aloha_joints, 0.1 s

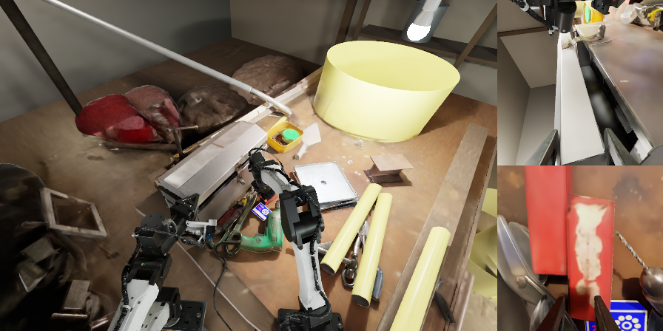R joints 22 128 103 -52 12 66, 462 -74 57, 27 -11 -95, -70 -70 -12, 28. L joints 0 33 22 1 17 100, 281 167 246, 94 -31 -17, -12 17 -98, 44. Camera -96 -25 846, 68 3 -74, 6 -100 1
[-0.007, 0.574, 0.379, 0.024, 0.305, 1.744, 0.47, 0.379, 2.239, 1.802, -0.914, 0.208, 1.156, 0.30]

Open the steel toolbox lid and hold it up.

[0.011, 0.583, 0.396, 0.021, 0.295, 1.695, 0.21, 0.362, 2.255, 1.751, -0.861, 0.184, 1.141, 0.29]
